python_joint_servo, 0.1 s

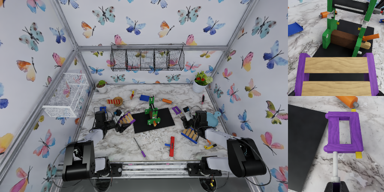R joints 5 77 25 10 -17 -15, 325 -226 63, 69 35 -63, 46 -89 0, 10. L joints 5 75 26 7 59 32, 285 189 116, 46 -82 -35, -85 -52 10, 83. Camera -117 68 881, 63 0 -78, -1 -100 0
right.servo_j([0.080, 1.346, 0.437, 0.175, -0.292, -0.270])
right.gripper.move(0.010)
left.servo_j([0.088, 1.316, 0.450, 0.122, 1.032, 0.556])
left.gripper.move(0.083)

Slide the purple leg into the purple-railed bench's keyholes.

right.servo_j([0.190, 1.276, 0.539, 0.031, -0.219, -0.241])
right.gripper.move(0.000)
left.servo_j([0.061, 1.318, 0.498, 0.019, 0.932, 0.508])
left.gripper.move(0.042)
